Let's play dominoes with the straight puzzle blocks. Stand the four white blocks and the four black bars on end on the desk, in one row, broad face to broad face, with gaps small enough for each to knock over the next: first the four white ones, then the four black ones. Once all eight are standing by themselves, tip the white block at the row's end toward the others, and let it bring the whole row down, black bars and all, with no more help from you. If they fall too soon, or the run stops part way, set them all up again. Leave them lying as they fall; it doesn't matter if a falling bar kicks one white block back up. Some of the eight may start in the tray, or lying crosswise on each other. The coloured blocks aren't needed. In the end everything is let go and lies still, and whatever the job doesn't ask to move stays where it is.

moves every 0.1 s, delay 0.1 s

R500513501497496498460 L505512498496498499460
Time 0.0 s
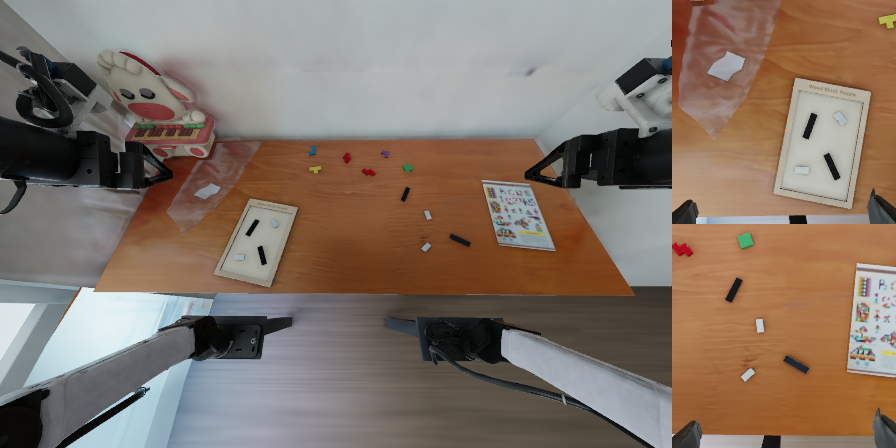C565 R585563296498587549600502501092 L412558302500586550600502497092

R500525501494493497460 L509523496491496498460
R500535501490488494465 L513534495488494498465
R500538501489484492483 L514537494487492498484
R500539502488481491492 L513540494486490498493
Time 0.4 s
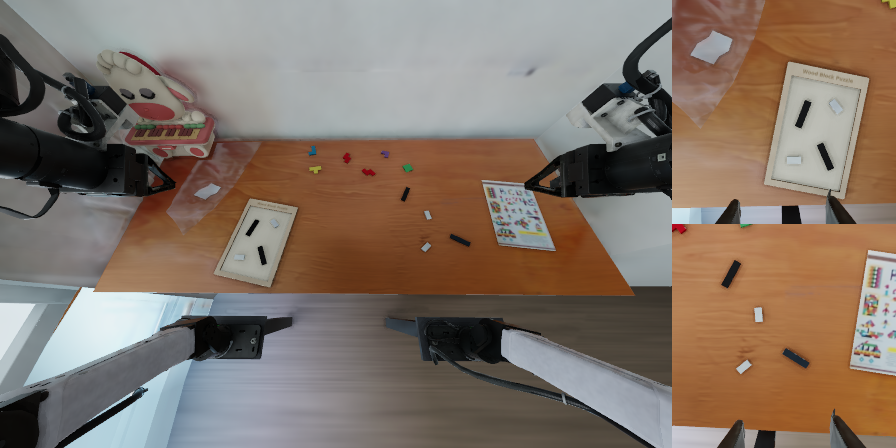C565 R585571296497591542600501507041 L416566300502591541600499499041

R500541502487479490500 L512539496487489498500
R500540502487478490500 L512539496487489498500
R500540502487478489500 L513539496487489499500
R500540502486478489500 L514539495487490499500
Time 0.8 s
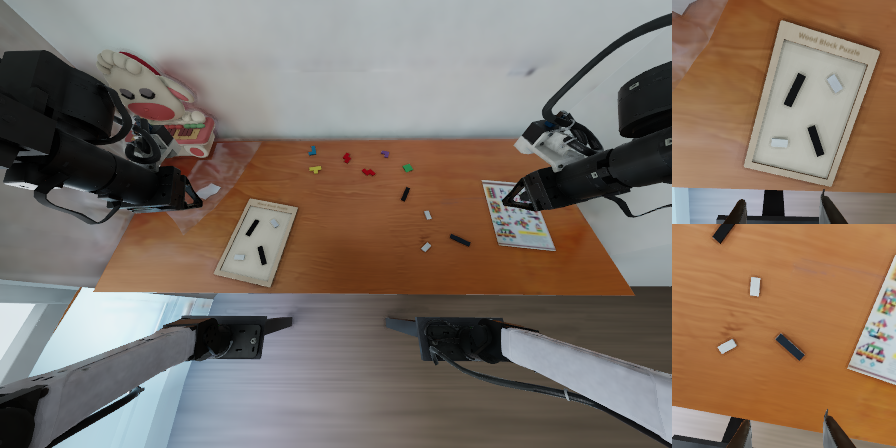C565 R586585295497596528596496526037 L421579298501597526600497506038

R501540502486479489500 L514539495487490499500
R502540501486479490500 L514539495486490498500
R502540501486479490500 L514539495486489498500
R502540501486479490500 L515540495486490498500
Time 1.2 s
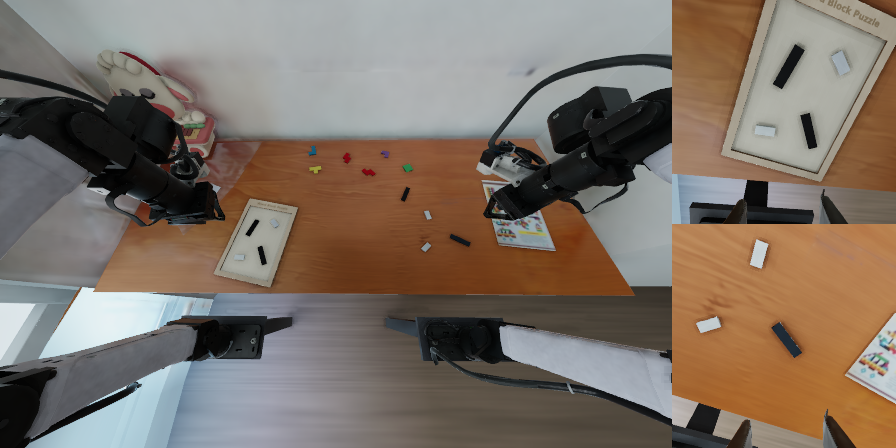C565 R587598295501599512589493546037 L426592297501599510599497514038

R502540501486478490500 L517540494487490498500
R502540500486479489500 L518540494487490497500
R502539500486479490500 L518539493486490497500
R502526499490484492500 L514526495490493497500
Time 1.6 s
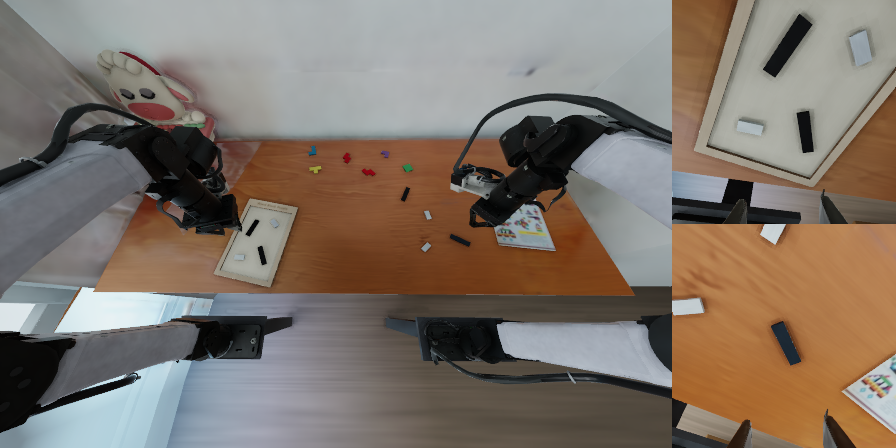C565 R588610295509600499577494564037 L430605295501600495597500523038

R503524499491486493500 L513523495491493497500
R503522500492487493500 L512522497493494497500
R502524500491487494500 L512524496492494497500
R501518498492489495500 L510519495493495497500
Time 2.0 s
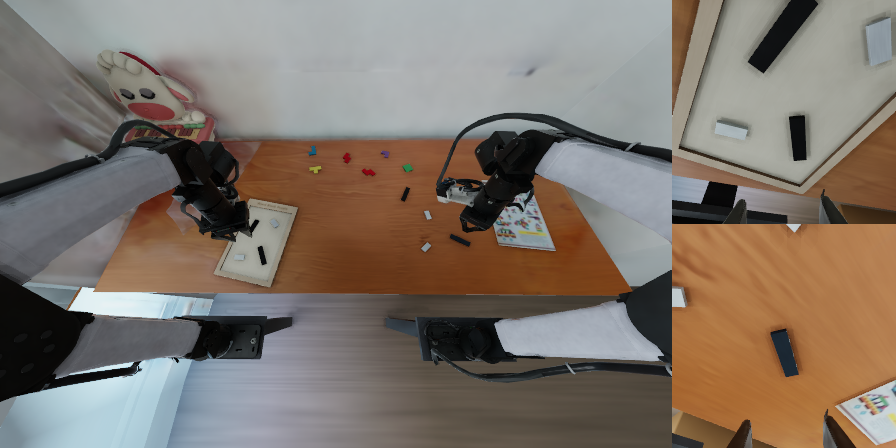C565 R590619295516598490566497575037 L433614294504599484596501529038

R501514499494490495500 L509515496493495497500
R500513500495491495500 L508513498494496497500
R500514499494491496500 L507513498493496498500
R501513498494492496500 L507512499494496498500
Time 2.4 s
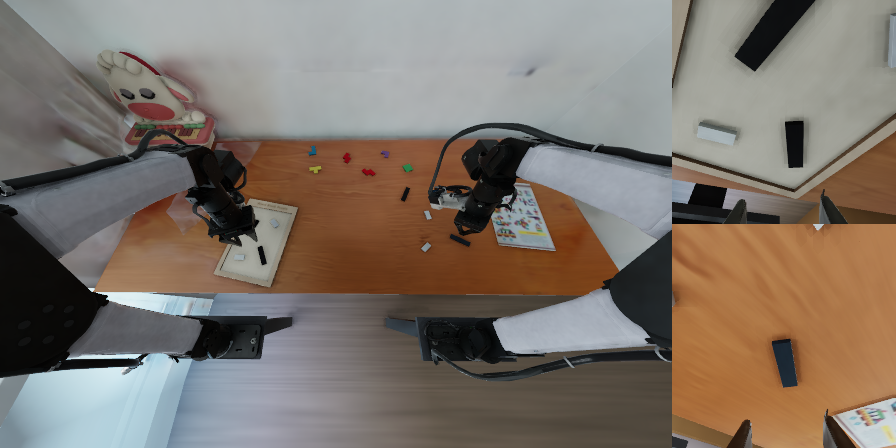C565 R590622295520597486561498580037 L434618293506597478595502532038

R501511499495493496500 L506510499495496498500
R500510499495493496500 L506508500495496497500
R500511499495492496500 L505508501495496497500
R500510499495493497500 L504508502495496498500
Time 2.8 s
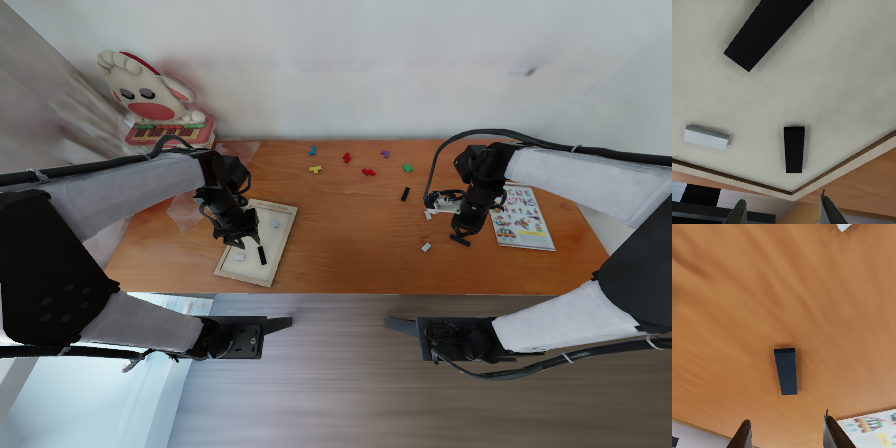C565 R591625295524596483556501583037 L435622292507596472594503534038

R500507499496494498500 L504505504498497498500
R500504499497496498500 L504501506500497498500
R500503499498497498500 L503499507501498498500
R500502500499497499500 L503499507501498499500
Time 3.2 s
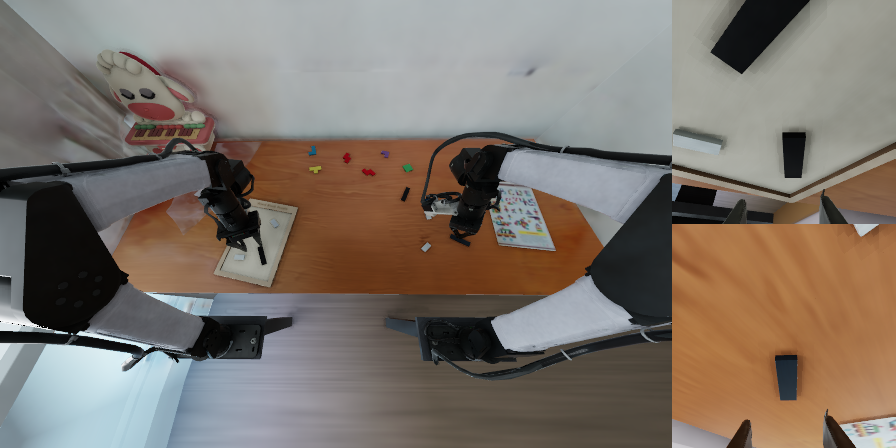C565 R591627295526595482553502585037 L435624292508595468594504535038

R499502500 L503499507
R499502500 L502498507502498499500
R500502499 L502498507
L502498505
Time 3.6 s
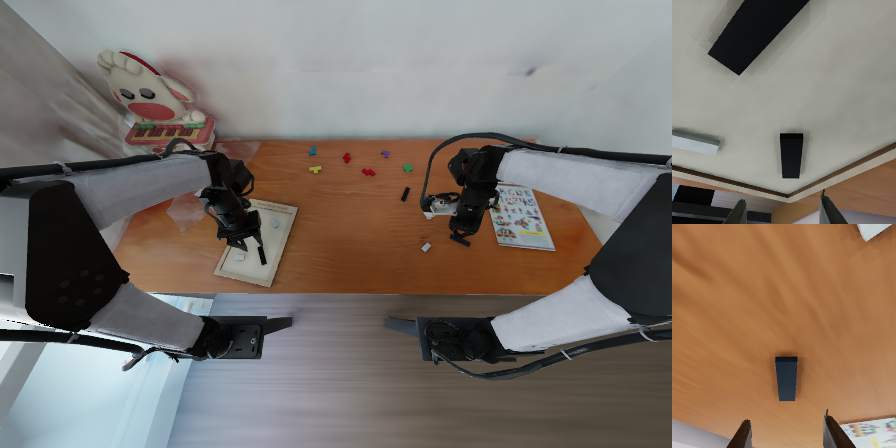C565 R591627295526595481551502586037 L436624292509594468593503536038

L501499504
hold
hold
hold
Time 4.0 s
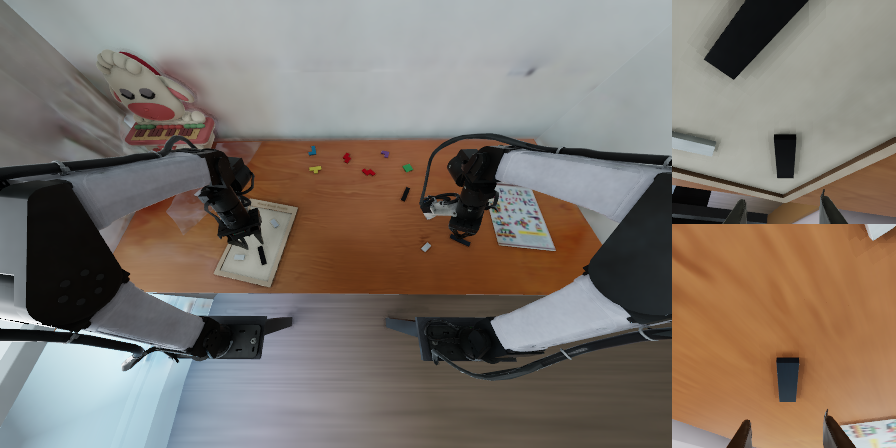C565 R591627295527594481551503586036 L436623293510595469593502536038

hold
L500507501
L500513502
L500515500
L499514496
L499513493497499500500
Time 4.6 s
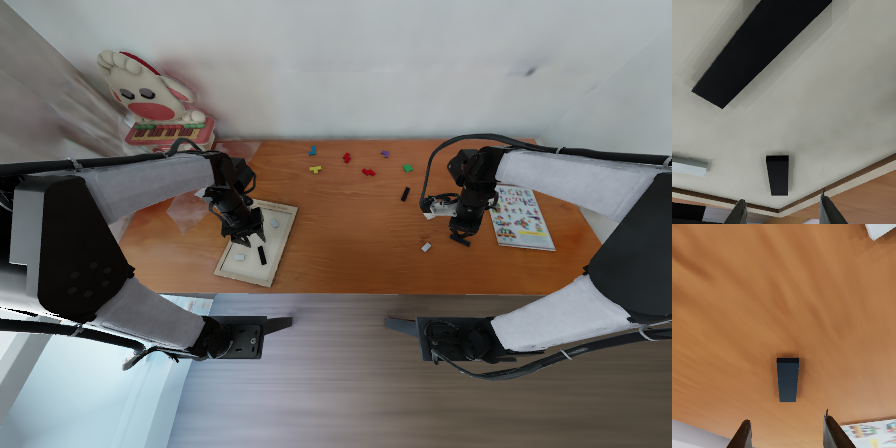C565 R591627295527594481551503586036 L437626296510595472593501536038

L498514491496499500500
L498512488496499500500
L498512488496499500500
L498512488496499501500
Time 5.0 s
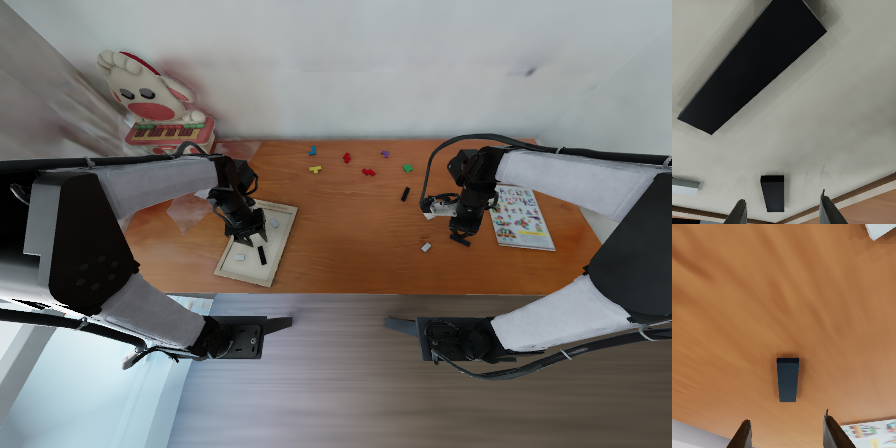C565 R591627295527594481551503586036 L437629297510596472593501537038

L498511488496500501500
L497510487496500501500
L497509488496500500500
L497507488496500501500
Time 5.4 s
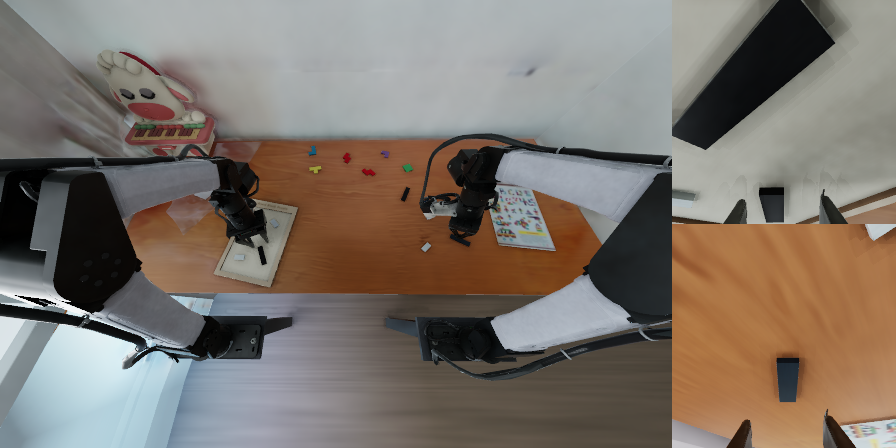C565 R591627295527594481551503586036 L437631297510595472593501537038

L497506488496500501500
L498505489497500500500
L498505489497500500500
L498505488497500501500
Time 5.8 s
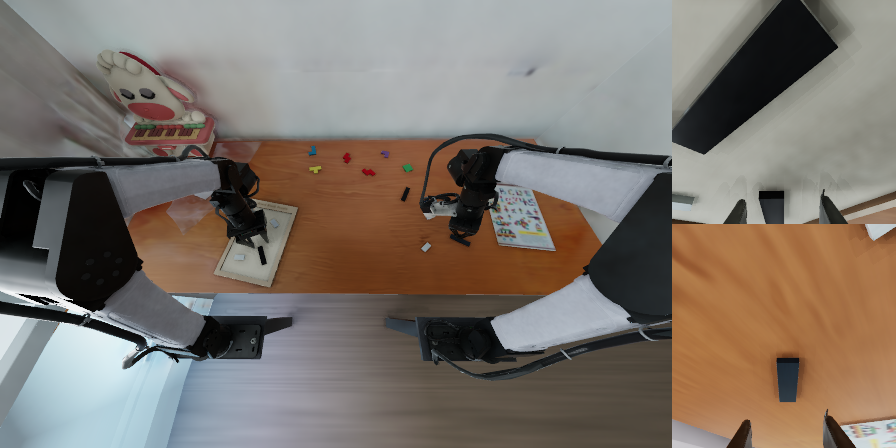C565 R591627295527594481551503586036 L437632296510595472593501537038

L498503491
L498501496
hold
hold
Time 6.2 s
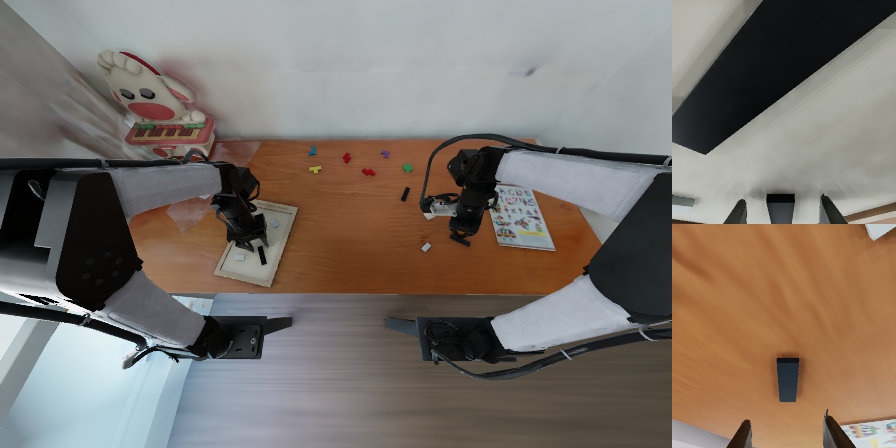C565 R591627295527594481551503586036 L436633294510595469593502537038

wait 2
L499500500500500500471
L500500500500500500471
L500500500500500500487
L500500500500500500495
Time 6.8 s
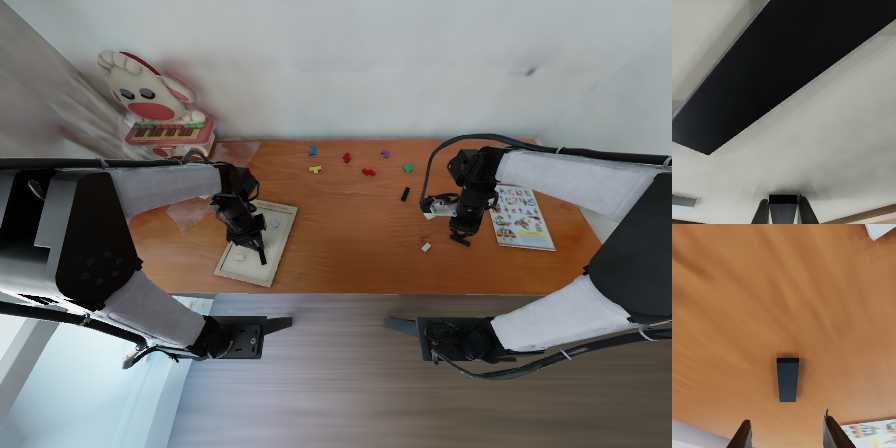C565 R591627295527594481551503586036 L436633294510595469593502537014

L500500500500500500495
L500500500500500500495
L500494500
L500488500
L503478503502500500490
L505468507504501500490
L512465517511501501490
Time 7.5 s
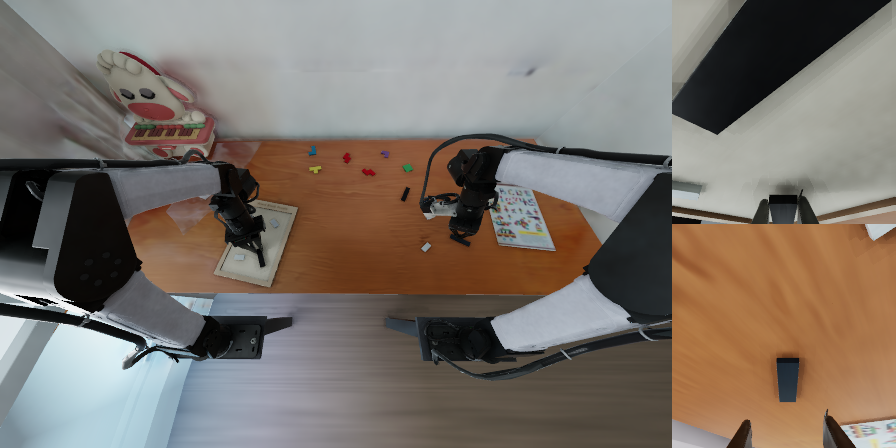C565 R591627295527594481551503586036 L436631292510593466593504538014

L519467524516502501490
L525473524520503503490
L528477525523504505490
L528480526525503506490
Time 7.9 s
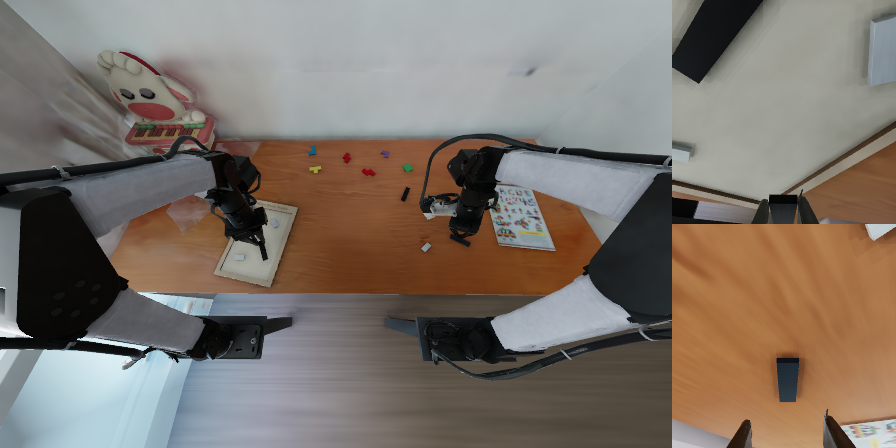C565 R591627295527594481551503586036 L441623296509597479593499536014

L526483522524503507490
L524486518523502508490
L522489515522501508490
L522490516522501508490
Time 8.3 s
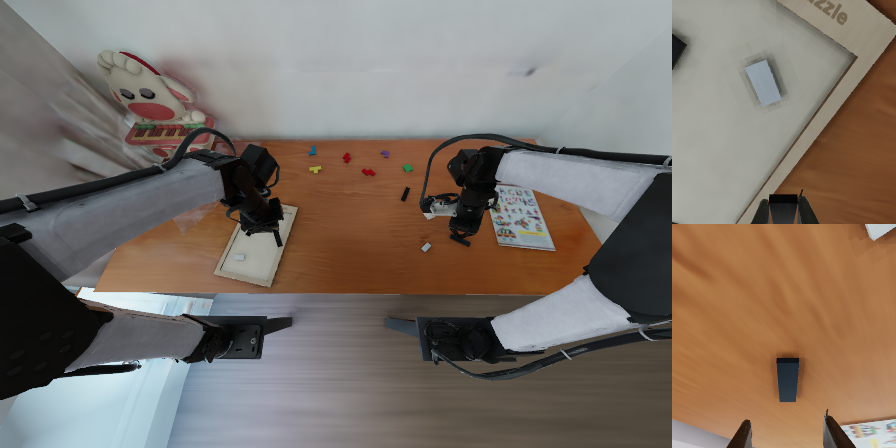C565 R591627295527594481551503586036 L452619303504600506595494529014

L521489516523501509490
L521489516523501509490
L521489517524501509490
L520489518525501509490
